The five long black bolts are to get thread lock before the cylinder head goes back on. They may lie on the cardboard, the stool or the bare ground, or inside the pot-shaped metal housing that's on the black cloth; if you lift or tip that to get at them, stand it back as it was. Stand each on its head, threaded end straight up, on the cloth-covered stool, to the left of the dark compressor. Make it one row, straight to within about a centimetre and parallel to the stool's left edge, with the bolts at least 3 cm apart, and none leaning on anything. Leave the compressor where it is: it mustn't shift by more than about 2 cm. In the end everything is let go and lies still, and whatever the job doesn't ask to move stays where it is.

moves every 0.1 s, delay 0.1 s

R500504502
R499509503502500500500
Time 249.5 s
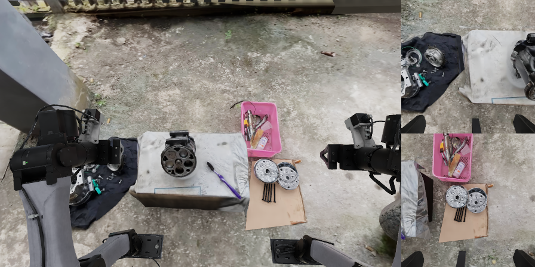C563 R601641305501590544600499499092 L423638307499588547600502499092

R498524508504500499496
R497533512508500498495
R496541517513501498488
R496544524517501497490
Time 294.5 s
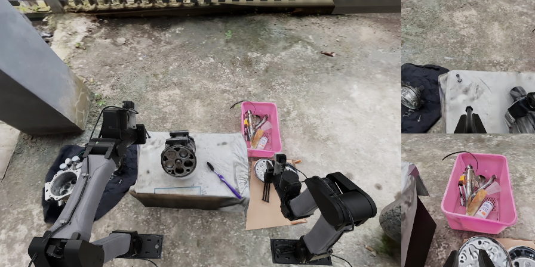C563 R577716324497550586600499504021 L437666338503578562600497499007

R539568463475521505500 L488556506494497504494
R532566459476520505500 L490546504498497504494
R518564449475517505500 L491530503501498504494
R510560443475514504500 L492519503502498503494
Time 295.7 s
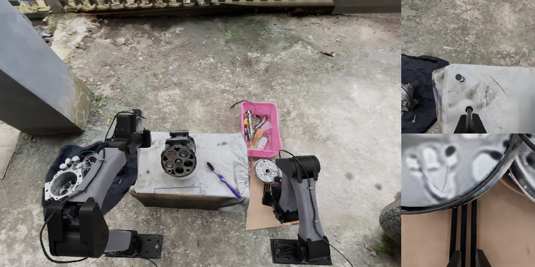C563 R586767297508588546598503479017 L435685342502582557600498500007

R506502488496503496500 L492510495498498503494
R506502487496502496500 L492510495498498503494
R507502487496503496500 L492510495498498503494
R508502486495503496500 L492510495498498503494
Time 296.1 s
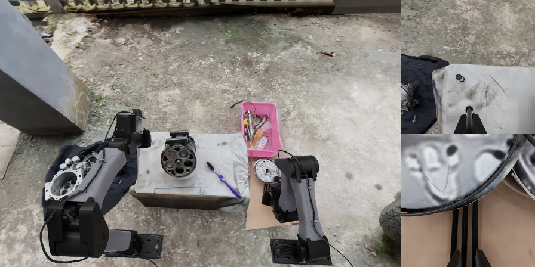C563 R585767298508588546598503478017 L435686341502582557600498500007

R508502486495502496500 L492509496498498503494
R507502486495502496500 L494506498499498502494
R507502486495502496500 L496502500
R507502486495502496500 L498501500
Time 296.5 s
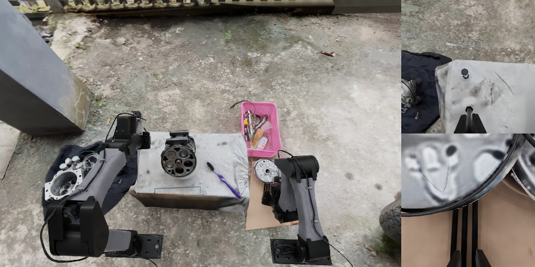C563 R585767298508588546598503478017 L434688341500583555600500501007

R507502486495502496500
R507502486495502496500
R507502486495502497500
R505502487496502498500
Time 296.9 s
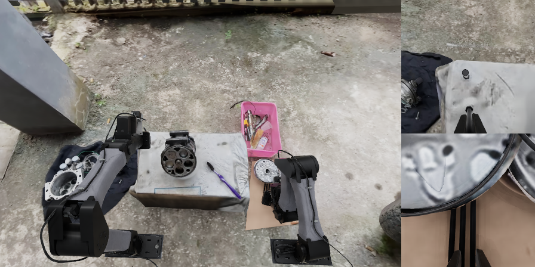C563 R586767297509588546597501477017 L434688341499583556600500501007

R504501488496501498500
R503501489497501499500
R503501489497501499500
R503501489497501499500
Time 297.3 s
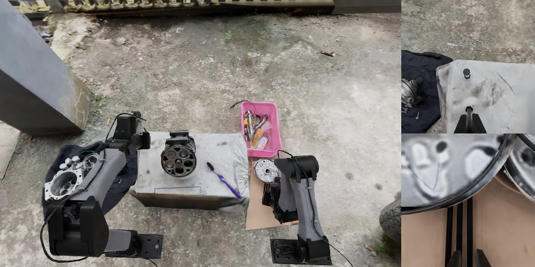C563 R587767297511588545597500476017 L433688341499583555600500502007

R503501489497500499500
R502501489497500499500
R502501489497500499500
R502501489497500499500
R503501489497500499500
R503501489497500499500
R502501491497500499500
R502501492
R502501492
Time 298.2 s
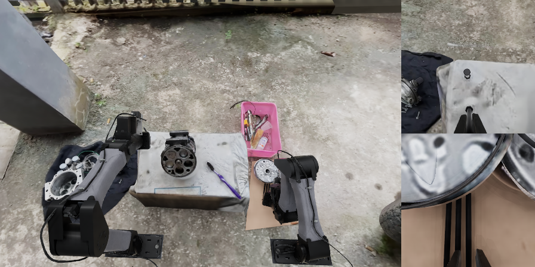C563 R587767296511589545597500476017 L433688340499583555600500502007

R502501492 L500503499
R502501492 L500505497499500500494
R502501492 L500507496498500500494
R502501493 L500507497
R501501495 L500508498
R501501497 L500510499
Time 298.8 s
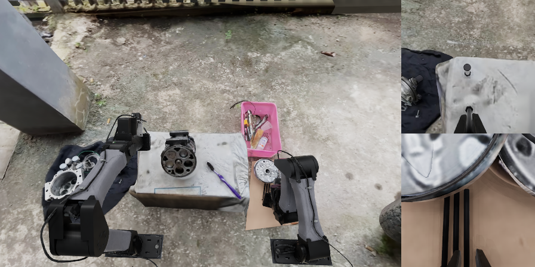C563 R587768295511589543597499476017 L433690339499584554600501502007

L500507501
L500506502
L500506502
L500506501
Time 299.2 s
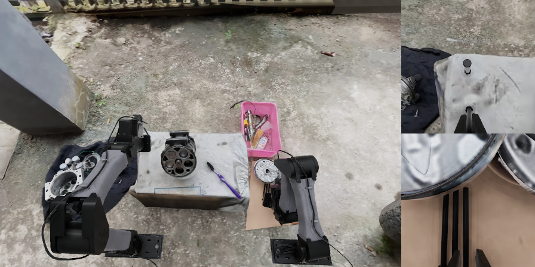C563 R587768295512589543597499476017 L433693339499584554600501502007

L500507501
L500507502
L500508500
L500511499
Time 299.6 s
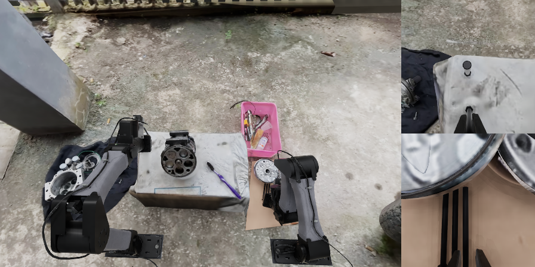C563 R587768294512590543597499476017 L433693340499583556600500502007

L500514497
L500514496497500500494
L500500500500500500494
L500500500
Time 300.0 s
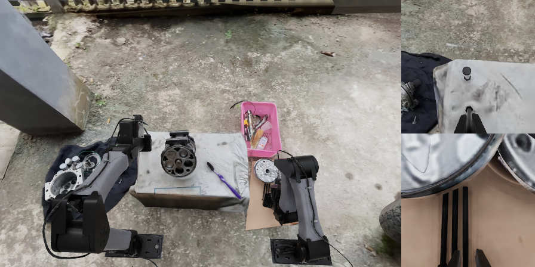C563 R587768294512590543597499476017 L433694341499582557600500502007

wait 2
R499503502
R499506504
R499508504
R499509507
R498508509
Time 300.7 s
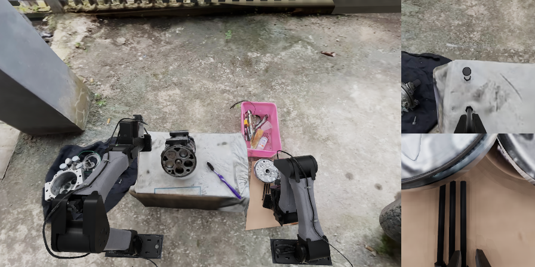C563 R587769293512590541597498476017 L433694341499582558600500502007

R498508510
R498507511
R498508511
R498509510502500501500
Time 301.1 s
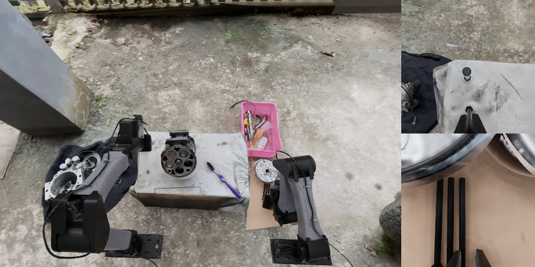C563 R587771293512590541597498476017 L433694341499582557600500502007

R499509508
R499508508
R498503508
R498502507501500500484
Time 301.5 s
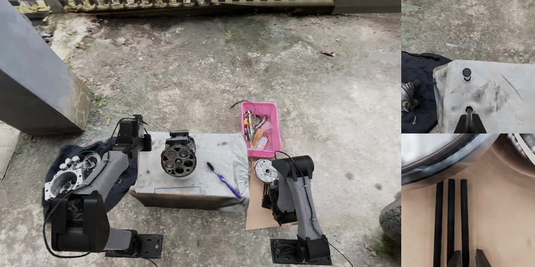C563 R587773293512590541597498476017 L433693341499582557600500502007

R498502508501500500484
R499502508501500500494
R499502508501500500494
R499502508501500500494
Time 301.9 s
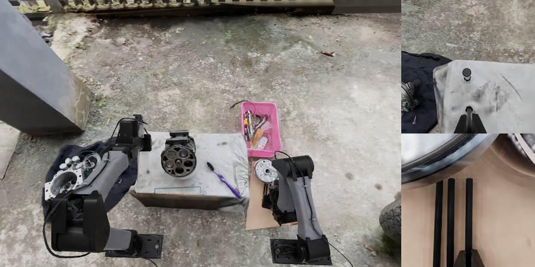C563 R587773293512590541597498476007 L433693341499582557600500502007

R499502508
R499502508
R499502508
R499501506
R499501506
R499501506
R499501506
R499501506
R499501506
R499501506
R498495502 L500501499500500500514
R497489498501499500494 L500502499
R497478494501497500494 L500502500499500500522
R496467488500497500494 L500500503501500500511
R503454497504500501494 L500498504502500500506
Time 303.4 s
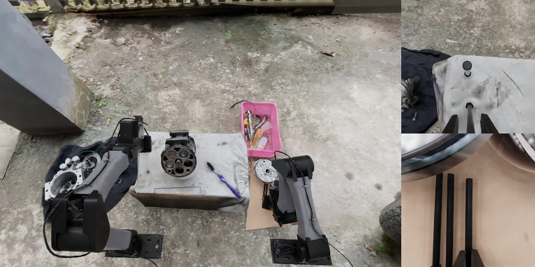C563 R587770289512592538597497477007 L433695339499584554600501502030

R509448512510503501494 L500495506503500500500
R517445532516505500494 L500490506504500500500
R523444542519506499494 L500486505505500500500
R513441549522500498494 L500475502505500500500
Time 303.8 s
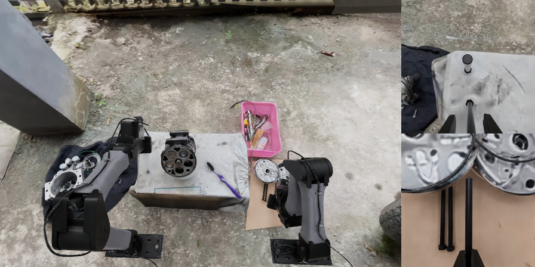C563 R592754295515587548596500471007 L433696338499585552600501502030

R502439550523494497494 L501464500506500500500
R485437546523488496494 L501446496507500499500
R475435544524484496494 L502432493509500499500
R462433541524481497494 L506423487511500497500
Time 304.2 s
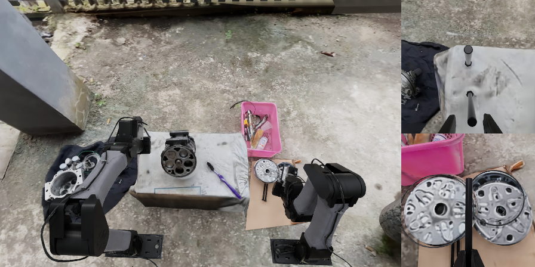C563 R592735311514572568597503477007 L433688336498586552600501502030

R456432538524480497494 L510423480511500494500
R450430535524480498494 L518425474511501491505
R446428535525480499494 L526425472512502488505
R442425534526480500494 L537426473513505485506
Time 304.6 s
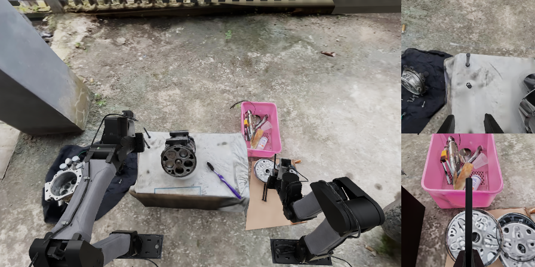C563 R578717319501558581600502498007 L434667329500581559600497504034

R440421532527480501494 L545426474513508484500
R437419525527481502494 L553429475511512483500
R436416521527481503494 L557432474510514483500
R434414514526481504494 L561437473508517484505
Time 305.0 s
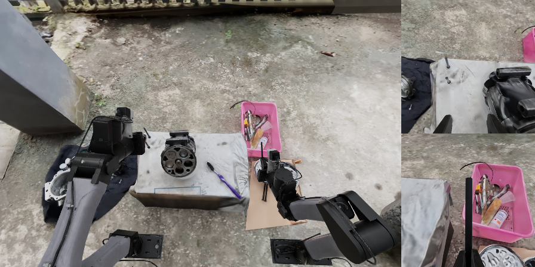C563 R561702326485543589599500516007 L444649323513575565599486496037

R435412510526481505494 L563441470506518484505
R434410501525481505494 L565444469505520485500
R434410495525481506494 L566447468504521485500
R435409485524481507494 L568454468501522486500
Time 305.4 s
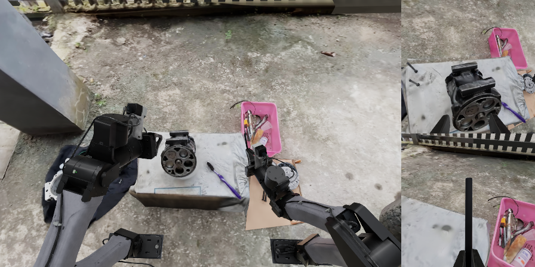C563 R541683327467527591594496535007 L462633315533570564594476478042

R438409478524481507494 L569460470499523487500
R443409468523481508494 L568470473497522489500
R448409460523481509494 L565476474496521491500
R457414455521482509494 L554485480495517493500
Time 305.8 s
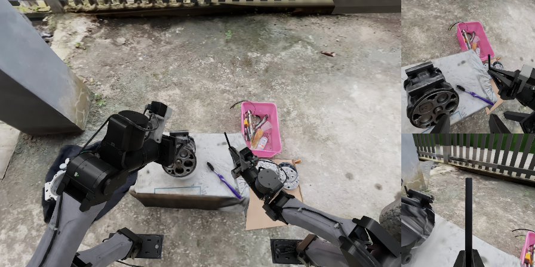C563 R521664320449512585585492552007 L482623307552568552585468458042

R464419452520483510494 L544491486496514494500
R477433462516487509494 L529495492497509495500
R486443472513491509494 L521495495499506495500
R493454485511495508494 L515490496501504495500
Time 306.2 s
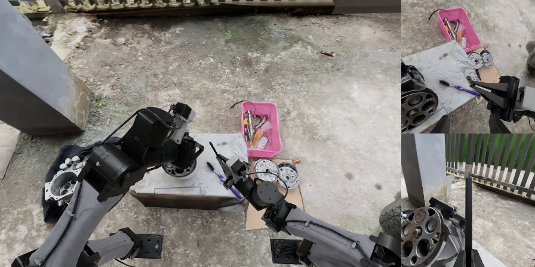C563 R509650307435501576575487564007 L493625304557572541580465452042

R496459490509496508494 L513486495502504494500
R497460493509497509494 L511485496503504494500
R498459494509497510494 L511486496503504494500
R498457494509497510494 L511486496503504494500
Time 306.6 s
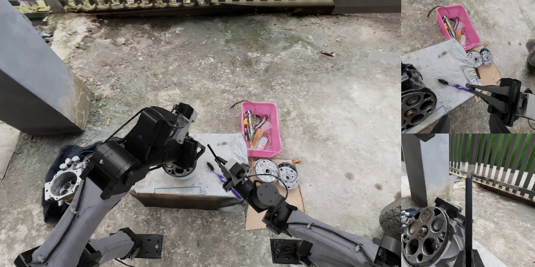C563 R509651306434502575574485565007 L494625304557572540580464452042

R498457494509497510494 L511486496503503494500
R498457494509497510494 L511486496503503494500
R498457494509497510494 L511486497503504494500
R498457494509497511494 L511486497503504494500
R498461494509497510494 L511486497503503494500
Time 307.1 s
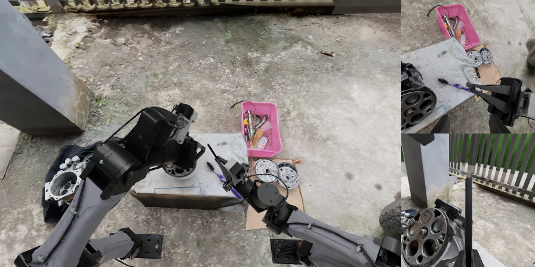C563 R509648306434500575575485565007 L494625304556572540580464452042

R498468494507498508494 L510487497503503493500
R498469494507498508494 L510486497503503494500
R498469494507497508494 L510486497504504494500
R499469495507498508494 L510486497504504494500
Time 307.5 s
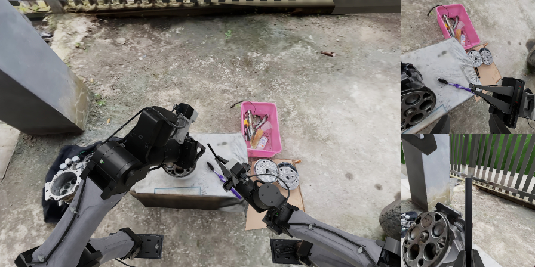C563 R509648305434500575574485565007 L494625304556572540580464452042

R499469495507498508494 L510486497504503494500
R499469495507498508494 L510486497503503493500
R499469495507498509494 L510486497503503493500
R499469495507498509494 L510486497504504494500
R499470496506498508494 L510486497504504494500
R499473496506498507494 L510486497504504494500
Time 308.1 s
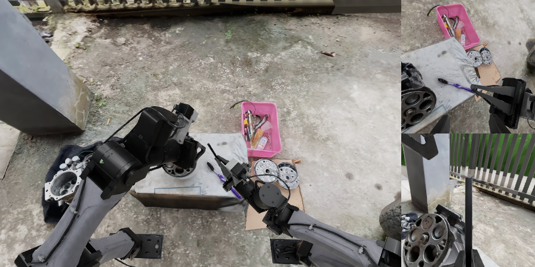C563 R509646305434498575574485565007 L494625304556572540580464452042

R499474496506498507494 L510486497504503494500
R499477496505498506494 L510486497504503494500
R499478496505498506494 L510487498504503494500
R499478496505498506494 L509487498504503494500
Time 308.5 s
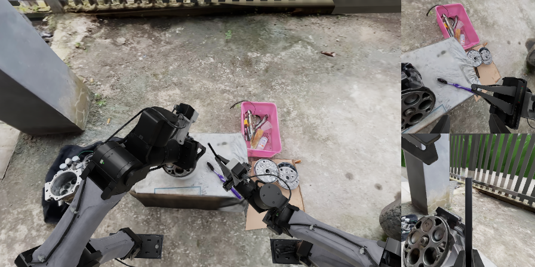C563 R509645305434498575575485565007 L494625303557572539580464451042

R499478496505498506494 L509487498504503494500
R499478496505498506494 L509487499504503494500
R499478497505498506494 L509487499504503494500
R499479497505498506494 L508487499504502494500
R499484497504498505494 L508487499504502494500
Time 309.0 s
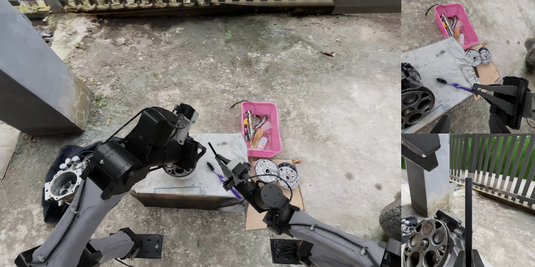C563 R509643305434495575575486565007 L495625303557572539579464451042

R499490497502499503494 L508487499504502494500
R499493498502499502494 L508487499504502494500
R499494498 L508487499504502494500
R499494498 L508487499504502494500
